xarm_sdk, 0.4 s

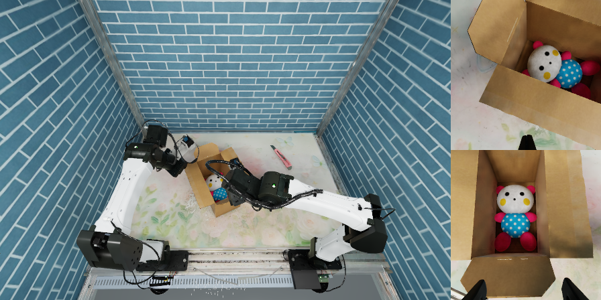R 197 11 260, 56 24 -79, 40 -92 0, 62. L 296 220 264, 39 -38 -84, -69 -72 1, 0. Camera -131 62 880, 64 -1 -77, -1 -100 1
right.set_servo_cartesian([196.9, 11.1, 259.8, 180.0, -37.5, 23.3])
right.set_gripper_position(561)
left.set_servo_cartesian([295.7, 219.8, 264.5, 179.7, -32.7, -43.3])
left.set_gripper_position(0)

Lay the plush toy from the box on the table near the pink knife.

right.set_servo_cartesian([265.1, 60.5, 243.1, 179.5, -27.4, 25.1])
right.set_gripper_position(566)
left.set_servo_cartesian([262.9, 271.5, 268.4, 180.1, -31.0, -17.5])
